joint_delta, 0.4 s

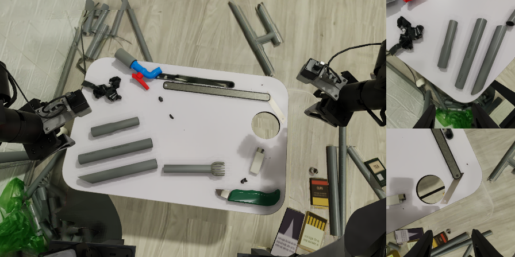R joints -17 112 97 -69 -23 -77, 397 -276 127, 18 37 -91, 88 -48 -2, 50. L joints 18 87 76 -74 16 72, 278 278 160, 15 -22 -96, -82 -58 1, 48. Camera 153 -6 759, 25 1 -97, 7 -100 0

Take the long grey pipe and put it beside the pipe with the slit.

R500500500500500500499 L493503504501490471501
